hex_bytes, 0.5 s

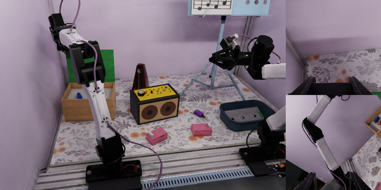R 290 343 859, -100 -4 -5, -6 78 62, 30. L -344 376 1079, -3 49 87, 100 0 4, 30. Camera 688, 0 52 85, 100 -1 0

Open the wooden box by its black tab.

800800800800800800ADB7FD8007FB8017F97FFB8C
